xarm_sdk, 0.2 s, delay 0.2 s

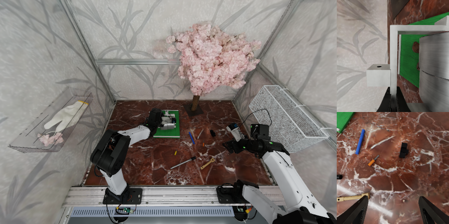R 248 -301 151, 51 24 -82, 42 -91 0, 73. L 468 101 134, 83 -25 -50, -52 0 -86, 8. Camera -54 58 797, 64 0 -77, -1 -100 0
right.set_servo_cartesian([247.7, -301.1, 151.1, -179.7, -34.6, 24.6])
right.set_gripper_position(645)
left.set_servo_cartesian([468.2, 100.6, 134.3, -120.2, -7.5, -102.7])
left.set_gripper_position(69)

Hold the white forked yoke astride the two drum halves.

right.set_servo_cartesian([247.6, -301.1, 151.0, -179.7, -34.6, 24.6])
right.set_gripper_position(650)
left.set_servo_cartesian([446.0, 101.7, 166.0, -93.2, -1.6, -103.4])
left.set_gripper_position(0)
